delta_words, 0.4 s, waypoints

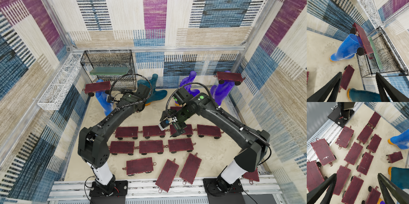R 59 634 345, -59 80 -12, -50 -25 83, 92. L -210 595 523, -74 33 59, 21 -72 66, 75. Camera 879, -1 78 63, 100 2 0

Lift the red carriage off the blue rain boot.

R right 62 up 39 near 20 tipaway 2 ccw 12 tipleft 3 open 1 L up 17 away 6 tipaway 4 ccw 3 tipleft 4 close 1
